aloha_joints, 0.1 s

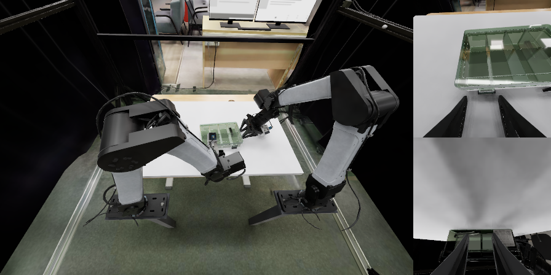R joints 16 112 66 -37 -31 103, 323 -127 27, -4 53 -85, -100 -7 0, 40. L joints -73 108 46 -11 -52 -68, 220 43 22, 81 6 -59, 5 -100 -4, 54. Camera -109 81 571, 60 -4 -80, -3 -100 2
[-1.282, 1.892, 0.797, -0.193, -0.915, -1.180, 0.57, 0.279, 1.954, 1.160, -0.646, -0.542, 1.804, 0.42]

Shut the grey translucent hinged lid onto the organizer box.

[-1.283, 1.886, 0.797, -0.203, -0.942, -1.195, 0.57, 0.279, 1.964, 1.164, -0.639, -0.538, 1.801, 0.31]
